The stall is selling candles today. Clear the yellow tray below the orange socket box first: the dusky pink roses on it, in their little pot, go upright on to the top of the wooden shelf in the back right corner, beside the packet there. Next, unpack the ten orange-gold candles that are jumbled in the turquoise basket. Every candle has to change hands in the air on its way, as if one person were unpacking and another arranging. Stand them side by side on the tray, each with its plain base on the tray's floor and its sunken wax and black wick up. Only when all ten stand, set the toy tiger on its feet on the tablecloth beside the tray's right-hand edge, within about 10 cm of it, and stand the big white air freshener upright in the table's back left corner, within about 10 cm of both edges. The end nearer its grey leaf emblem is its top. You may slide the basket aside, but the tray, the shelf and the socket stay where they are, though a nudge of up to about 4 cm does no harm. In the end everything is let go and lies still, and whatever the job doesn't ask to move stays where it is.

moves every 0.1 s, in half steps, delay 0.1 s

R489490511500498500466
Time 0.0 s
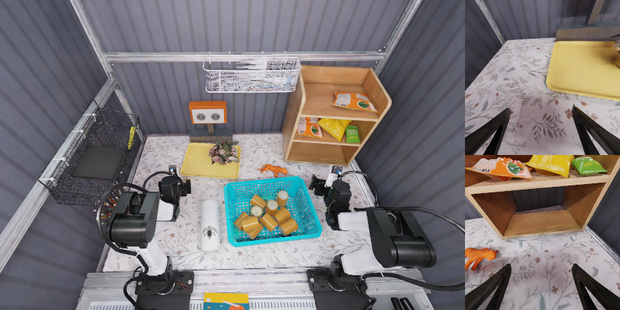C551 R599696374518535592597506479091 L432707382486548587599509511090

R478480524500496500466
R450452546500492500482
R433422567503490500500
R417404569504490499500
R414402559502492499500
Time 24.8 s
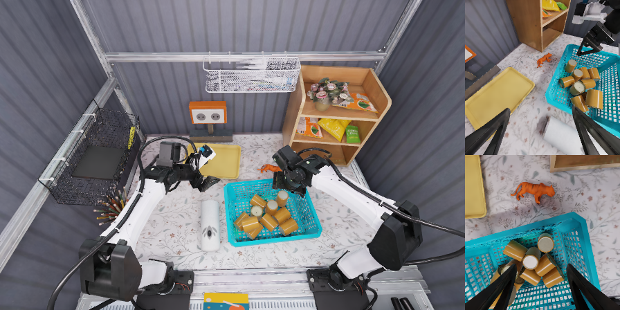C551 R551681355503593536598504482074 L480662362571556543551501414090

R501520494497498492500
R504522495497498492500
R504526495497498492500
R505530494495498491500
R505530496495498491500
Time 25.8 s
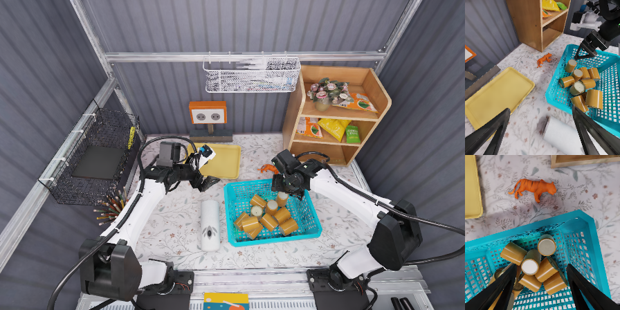C551 R550686355502593536598505481074 L480662362571556543551501414090

R507518492494498489500
R507518492494498489500
R508518491494498489500
R508518491494498489500
R508518491494498489500
R508516491494498489500
R508516491494498489500
R508516491494498489500
R508516491494498489500
R508516491494498489500
R508516491494498489500
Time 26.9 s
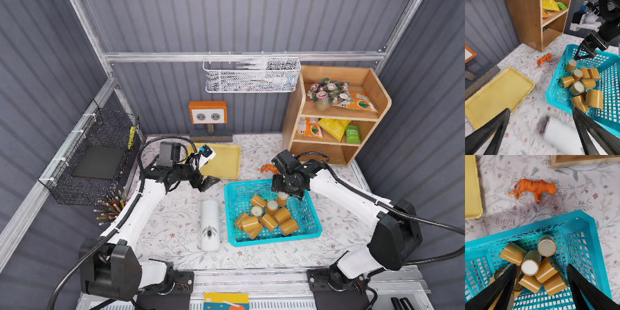C551 R550686356502593537598505481074 L480662362571556543551501414090

R505514491493498491500
R504512492494498492500
R504508492495498494500
R504506495496498495500
R504506495
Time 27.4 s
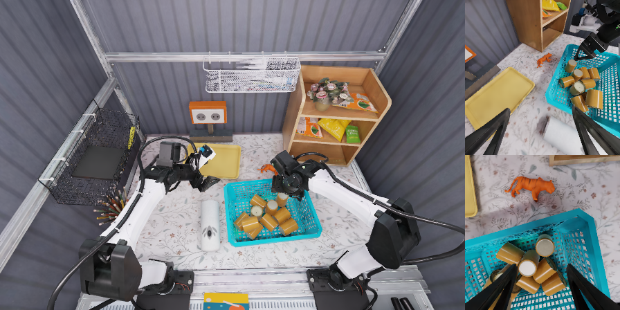C551 R551688355505593535598502481074 L480662362571556543551501414090

R504506495
R502506496
R504506495
R502506496
R502504496
R502504496
R503518498498504497500
R504532502498510497500
R506560508498520497500
R507578515499528498500
R502560516501524502500
R502552519505520504500
R501546524508516504500
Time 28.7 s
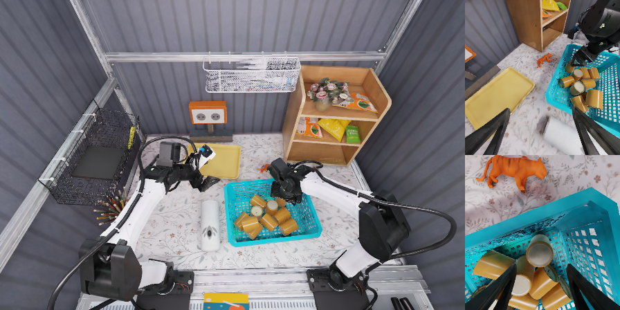C551 R552700355511595531596498472074 L480662362571556543551501414090

R503550523507512502500 L502496503495498496488
R500552520504508502500 L506492508489496493488
R502540519504506502500 L513486513483494488494
R503530520505506504500 L518486516478494484500
R503518518504506502500 L519494515471492482500
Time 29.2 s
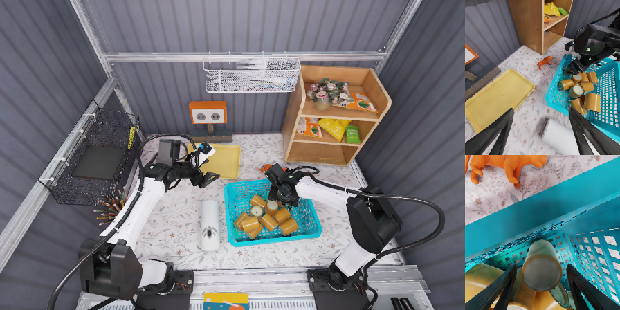C551 R552709356512594532595499469074 L480659363572555543552498415079

R503512513 L519498515468492482500
R505506509503504500460 L518498514465492481500
R505504506502504499460 L519496515465492481500
R506504505500504500460 L521496514465492481500
R505504504500504500460 L521498511465492481500
